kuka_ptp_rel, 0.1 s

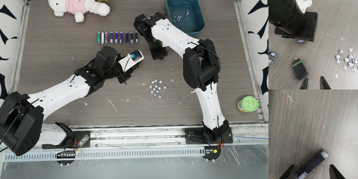R joints 33 135 113 -75 19 113, 387 -122 31, 6 -33 -94, -98 -19 0, 52. L joints -40 85 45 3 17 21, 285 6 122, 40 -71 -58, -90 -41 -12, 20. Camera -44 26 861, 29 -2 -96, -3 -100 1

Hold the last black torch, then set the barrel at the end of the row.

R: PTP_REL {A1 0.03, A2 0.32, A3 -0.12, A4 0.12, A5 0.00, A6 0.00}
R: GRIP(52.7)
L: PTP_REL {A1 -0.01, A2 0.04, A3 0.08, A4 -0.08, A5 -0.03, A6 0.01}
L: GRIP(19.9)
